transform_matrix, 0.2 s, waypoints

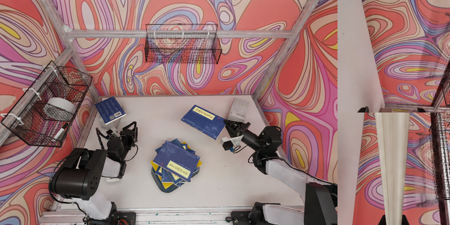R 363 -208 215, 76 65 -6, 6 2 100, 10. L 402 238 133, 96 -27 -7, 7 -2 100, 46. Camera -51 66 798, 64 -1 -77, -1 -100 0
right matrix: -0.645 0.064 0.761 0.363 0.763 0.017 0.646 -0.208 0.029 0.998 -0.060 0.215; gripper: 0.010
left matrix: 0.272 0.070 0.960 0.402 0.962 -0.020 -0.271 0.238 0.000 0.997 -0.073 0.133; gripper: 0.046

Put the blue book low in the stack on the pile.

right matrix: -0.779 0.006 0.627 0.338 0.627 0.024 0.779 -0.169 -0.010 1.000 -0.022 0.218; gripper: 0.000
left matrix: 0.099 0.053 0.994 0.422 0.995 0.009 -0.100 0.257 -0.014 0.999 -0.052 0.134
